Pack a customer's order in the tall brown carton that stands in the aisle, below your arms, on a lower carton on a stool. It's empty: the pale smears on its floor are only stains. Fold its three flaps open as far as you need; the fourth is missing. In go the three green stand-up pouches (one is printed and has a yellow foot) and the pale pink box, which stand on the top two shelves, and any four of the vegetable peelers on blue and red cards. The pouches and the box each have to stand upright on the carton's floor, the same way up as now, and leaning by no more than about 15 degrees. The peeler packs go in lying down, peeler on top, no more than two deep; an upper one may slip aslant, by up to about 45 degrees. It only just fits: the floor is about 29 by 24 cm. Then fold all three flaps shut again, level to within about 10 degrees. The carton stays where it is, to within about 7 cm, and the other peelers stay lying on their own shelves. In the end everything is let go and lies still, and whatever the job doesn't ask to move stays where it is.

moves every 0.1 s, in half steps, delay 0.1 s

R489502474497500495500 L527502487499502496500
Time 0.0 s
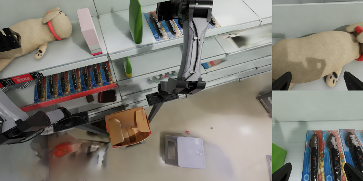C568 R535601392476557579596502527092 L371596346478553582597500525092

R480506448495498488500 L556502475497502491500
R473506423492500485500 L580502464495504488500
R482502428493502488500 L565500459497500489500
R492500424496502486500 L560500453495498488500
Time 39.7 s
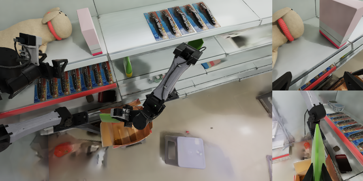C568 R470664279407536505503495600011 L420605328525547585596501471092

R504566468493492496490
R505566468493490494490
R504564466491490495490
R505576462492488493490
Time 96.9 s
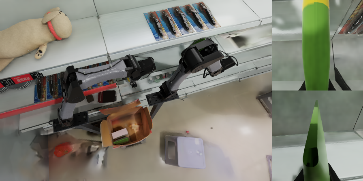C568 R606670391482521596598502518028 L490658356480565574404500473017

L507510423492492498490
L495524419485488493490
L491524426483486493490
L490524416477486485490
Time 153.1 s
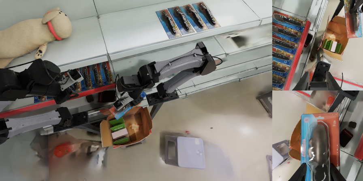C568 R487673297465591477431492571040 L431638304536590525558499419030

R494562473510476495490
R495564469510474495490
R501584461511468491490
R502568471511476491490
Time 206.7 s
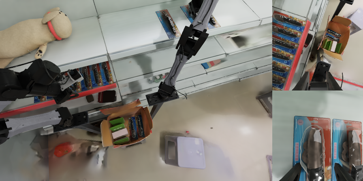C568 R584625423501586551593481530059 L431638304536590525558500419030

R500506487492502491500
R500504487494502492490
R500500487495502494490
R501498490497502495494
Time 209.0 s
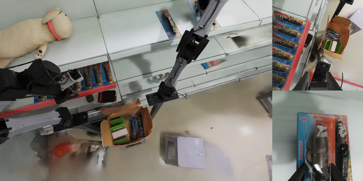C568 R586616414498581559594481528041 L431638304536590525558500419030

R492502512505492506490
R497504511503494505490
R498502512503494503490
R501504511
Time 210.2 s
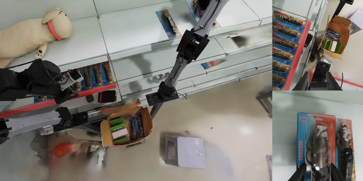C568 R584616415493580560594484532041 L431638304536590525558500419030

R503496503
R503496503
R501496502
hold
hold
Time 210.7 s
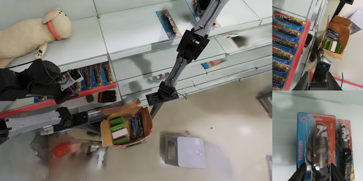C568 R585616415494580560593483531041 L431638304536590525558500419030

hold
R483486480501498490490
R464472460502494480490
R449462441505492470490
R432452429506488466490
R423448429508484467490
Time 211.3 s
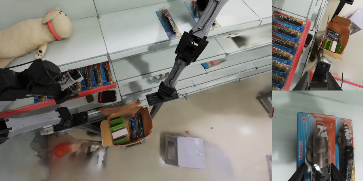C568 R579613410498579561591476535041 L431638304536590525558500419030

R425458436507482469490
R447482453501488475490
R449492455500488479490
R443494454501486482490
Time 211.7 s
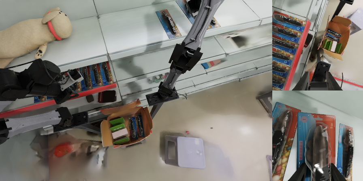C568 R568607403500577564584464542041 L431638304536590525558500419030

R431492446502482480490
R442486449503486482490
R443488447505484483490
R443498445503482484490
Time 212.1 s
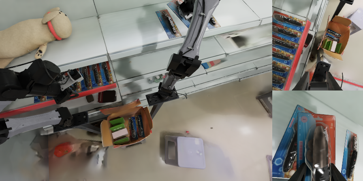C568 R558605398498575566577459549041 L431638304536590525558500419030

R432506442502478486490
R448502451502484488490
R449504447503484489490
R448508445503482489490
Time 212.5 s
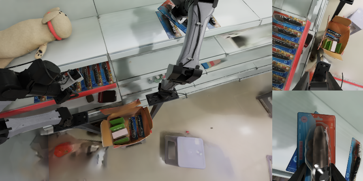C568 R546605391492574567567454558041 L431638304536590525558500419030

R436514437501476490490
R455508449503482490490
R458510446502482492490
R457520443500482494490
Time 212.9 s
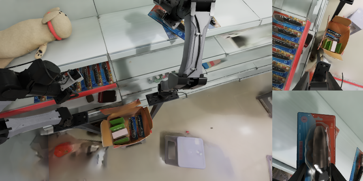C568 R536605383484573567557451567041 L431638304536590525558500419030

R444524435499476496490
R445524427499474498490
R449522426500474500490
R458524433498478499490
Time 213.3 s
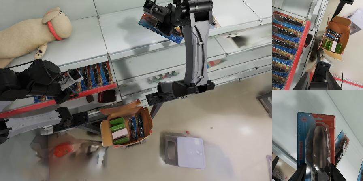C568 R524607374470572563541450577041 L431638304536590525558500419030

R462530432496476499490
R463534430494476500490
R472534439494480500490
R473534436492478500490
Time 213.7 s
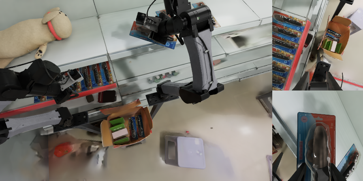C568 R515610363457573554525452584041 L431638304536590525558500419030

R476536434492476500490
R481536440492480498490
R483540438490478497490
R484544437490476497490
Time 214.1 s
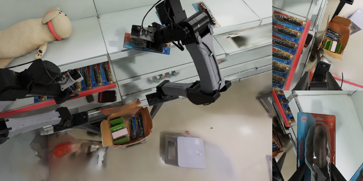C568 R508614353448574543509455589041 L431638304536590525558500419030

R489542447491482495490
R490546445491480495490
R488548444493478496490
R492544452493482496490
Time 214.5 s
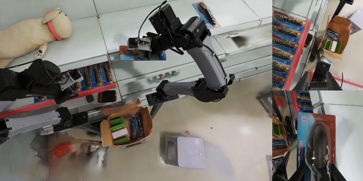C568 R504621343443578528490460591041 L431638304536590525558500419030

R489546453495482496490
R485548454495480496490
R486552458497482495490
R485554460498482493490
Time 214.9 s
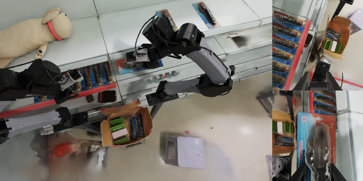C568 R501628333443581513472466589041 L431638304536590525558500419030

R482558461500482494490
R481564461500482494490
R481568461502482494490
R478568462504482495490
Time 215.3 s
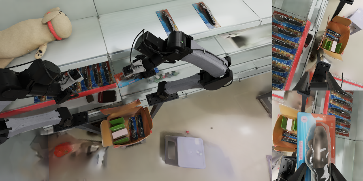C568 R497638324447585501455470584041 L431638304536590525558500419030

R478570462506482495490
R484550478505490497490
R482552478507490498490
R480560475507488496490
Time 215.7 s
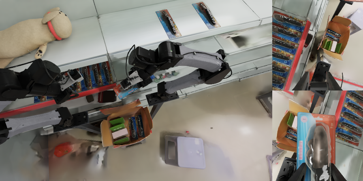C568 R495646318450586495444472578041 L431638304536590525558500419030

R480578463509482492490
R485564474508488494490
R483564474508488494490
R483568474510486495490
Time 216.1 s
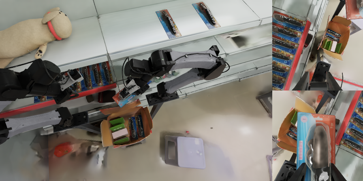C568 R491656311455589490433474569041 L431638304536590525558500419030

R485580466511480493490
R489566476510484495490
R489566474511484497490
R490570470511480497490
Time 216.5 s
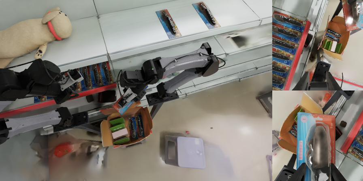C568 R489666305461591487425476562041 L431638304536590525558500419030

R494584465512474493490
R497570476512480495490
R497568476511480497490
R500572473511478499490
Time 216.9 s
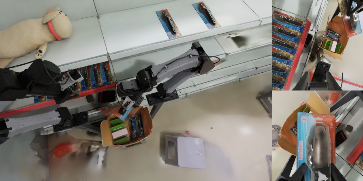C568 R488677299466593485417478552041 L431638304536590525558500419030

R505588468514474494490
R509574478512478495490
R508570480511478497490
R511574478509476497490
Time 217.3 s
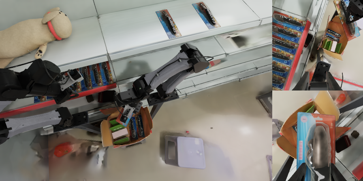C568 R488687294472595485411480542041 L431638304536590525558500419030

R518588474511472493490
R520576481511476493490
R524572482509476492490
R527574479506474493490
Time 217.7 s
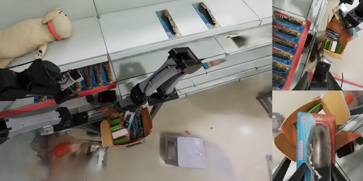C568 R489699289477596485406482529041 L431638304536590525558500419030

R536590477508470488490
R538576484505476489490
R536572484505474491490
R538574484503472490490
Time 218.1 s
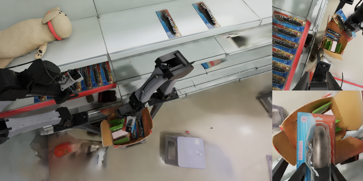C568 R492711286484598485402487517041 L431638304536590525558500419030

R544588484504468487490
R543568494504476487490
R543566496503476490490
R542570494501472490490
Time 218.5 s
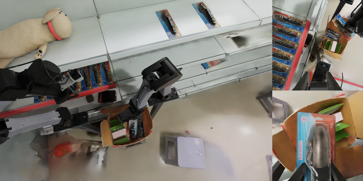C568 R494721283490598485401491507041 L431638304536590525558500419030

R551580499504472487490
R555586506505470485490
R550584507502470488490
R544570507499474489490
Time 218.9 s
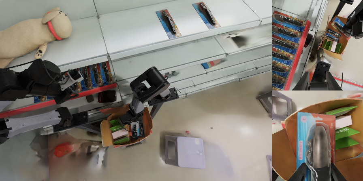C568 R498735282497599485400496494041 L431638304536590525558500419030

R541572508500478492490
R533574508502482492490
R531560509504486493490
R523562507506490495490
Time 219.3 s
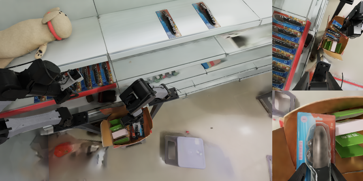C568 R502747283502599485401500486041 L431638304536590525558500419030

R516566503506492500490
R517554505507494498490
R522560509507496498490
R520564510506496500490
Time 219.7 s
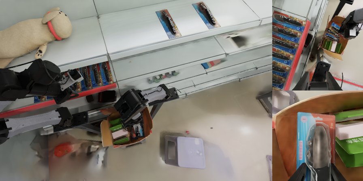C568 R501756282501599485401499484041 L431638304536590525558500419030

R522584511505496497490
R526590512503498497490
R522558511
R520556510496498499490
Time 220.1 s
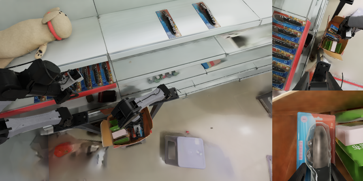C568 R501770282500599484401498483041 L431638304536590525558500419030

R519562508492498498490
R524582511487496496490
R526586516483496495490
R517580512478496497490
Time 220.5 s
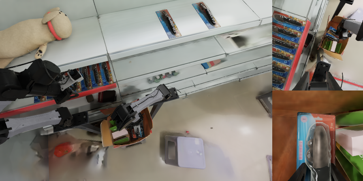C568 R501783282499598478402495483041 L431638304536590525558500419030

R511574505477494499490
R502566492478492504490
R498560487479492506490
R498556485483492507490
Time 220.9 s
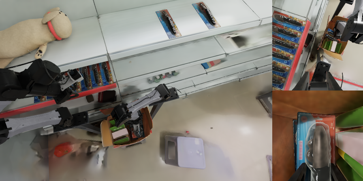C568 R497796281494594467402488483041 L431638304536590525558500419030

R501556490488492507490
R504552493490494505490
R509546498493496504490
R514532502496496501490
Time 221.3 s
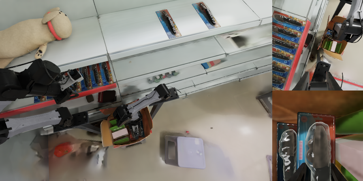C568 R493804278488591460404479482041 L431638304536590525558500419030

R517528505498498499490
R519524506
R520524508501498496490
R526522510
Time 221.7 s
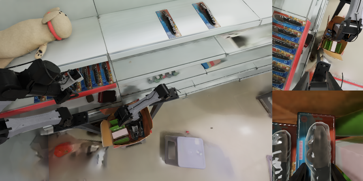C568 R492809277484589458405474481041 L431638304536590525558500419030

R526520510502498494490
R528522511502498492490
R532524512502498492490
R533522514503498490490
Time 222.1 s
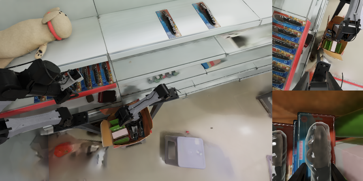C568 R491811277483589457406472481041 L431638304536590525558500419030

R533516514503498490490
R534510512503500490490
R534506512503500490490
R534506512503500490490
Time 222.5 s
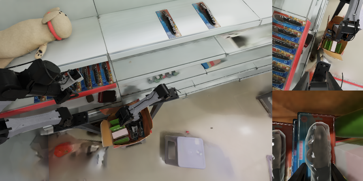C568 R491812277482589457406472481041 L431638304536590525558500419030

R532506512503500490490
R530506511503500490490
R526506510503500490490
R522504509502500492490
R520504508502500492490
R520504508502500492490
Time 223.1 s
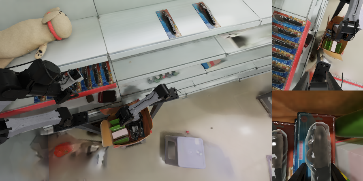C568 R492813277483589457406473481041 L431638304536590525558500419030

R519504508502500492490
R515502507502500494490
R509502505
R505500504
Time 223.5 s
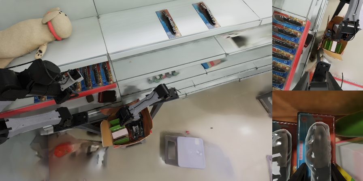C568 R494813278485589458405475480041 L431638304536590525558500419030

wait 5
R494502498
R492504498501500498490
R492504498
R490502497
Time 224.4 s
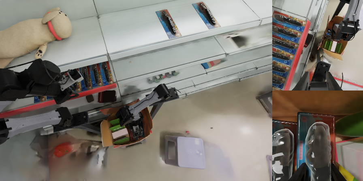C568 R495813278487590458405477480041 L431638304536590525558500419030

R485502493
R483500493
R481500492
R485500495
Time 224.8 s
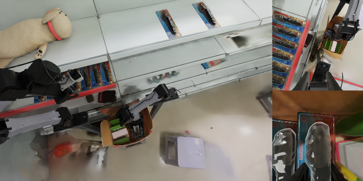C568 R495814278488590458405478480041 L431638304536590525558500419030

R489500497
R492498498
R497498497
hold
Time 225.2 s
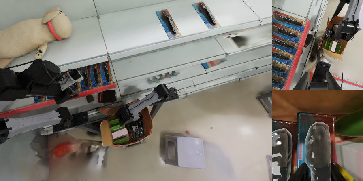C568 R493814278486590458405477481041 L431638304536590525558500419030

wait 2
R499498498499500502517
R499498498500500500517
R499498498500500500516
hold
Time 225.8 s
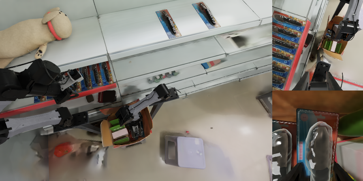C568 R493814278486590458405477481056 L431638304536590525558500419030

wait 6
R498496499
R498492499
R498482501502500501500
R498472501504500501500
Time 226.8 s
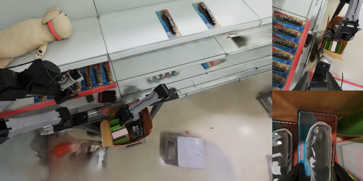C568 R494814279487590458404478481057 L431638304536590525558500419030

R492458498505500504500
R485450495505502504500
R484440497507502504500
R486434498509504505500
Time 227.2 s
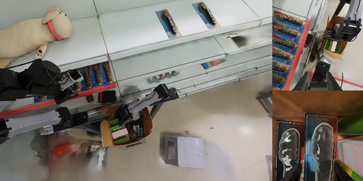C568 R496807279490591460404481480057 L431638304536590525558500419030

R493424504515504500500
R500420506516506496500
R507410512519506493500
R514406517522506488500
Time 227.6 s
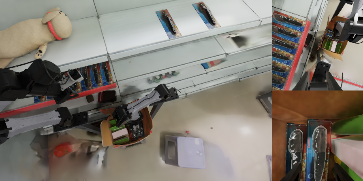C568 R497793279492593463404483479057 L431638304536590525558500419030

R522398523525506487500
R522392523525506487500
R524382524523506486500
R525378526519506485500
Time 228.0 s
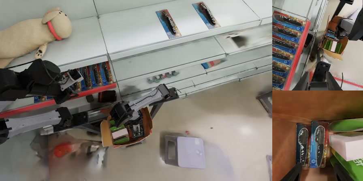C568 R499774279497595470403490479057 L431638304536590525558500419030

R527374527517508484500
R531372530516508482500
R522378538515522479500
R512384543513536479500
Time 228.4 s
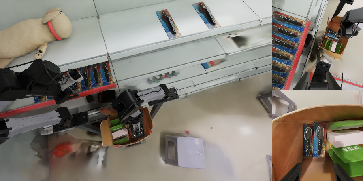C568 R499751279500596471402494480057 L431638304536590525558500419030

R506390550511548478500
R504394556511556476500
R504396557509558478500
R502396557508558480500
